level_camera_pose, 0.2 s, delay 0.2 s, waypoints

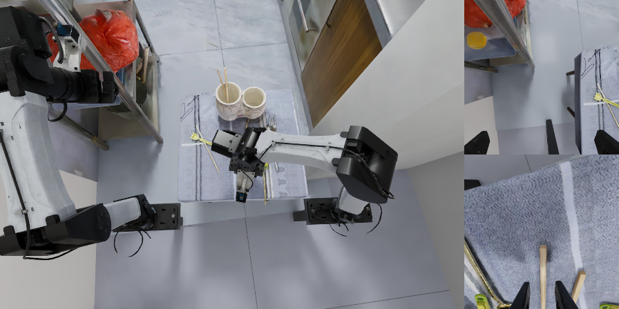R 50 769 184, 1 100 -1, -98 1 20, 25. L -322 495 313, -3 89 46, 100 2 2, 95. Camera 804, 1 96 30, 100 -1 0
R513692296501600499402501520025 L420624328497589546600502502095

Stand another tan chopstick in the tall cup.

R512696296502600499402502521026
